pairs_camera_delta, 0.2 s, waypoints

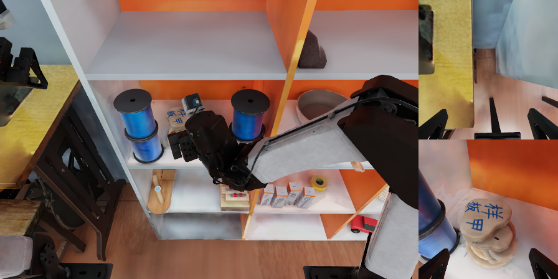R -46 -26 626, -38 -39 84, 91 -32 26, 95. L -354 -103 444, 2 23 97, 100 2 -3, 95. Camera 862, -1 -65 -76

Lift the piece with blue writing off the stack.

R: position x=-2 y=-3 z=+1 rotation rx=+0.2 ry=-0.2 rz=+0.2
